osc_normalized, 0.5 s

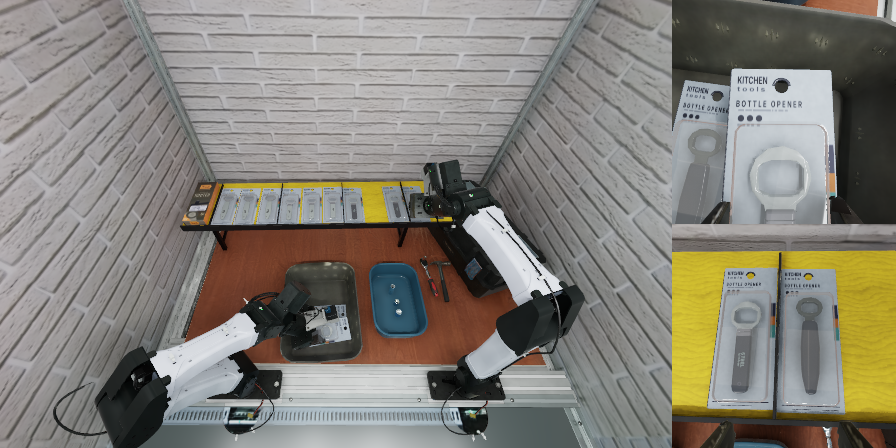R 427 -197 290, 67 6 -74, 6 -100 -2, 60. L 129 104 72, 9 -56 -82, -98 -18 2, 50. Camera -124 61 886, 63 -1 -78, 0 -100 1

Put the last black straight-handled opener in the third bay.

[-0.400, 0.179, -0.096, 0.002, -0.013, 0.006, -0.36, 0.057, 0.006, 0.038, 0.001, -0.006, 0.367, -0.09]
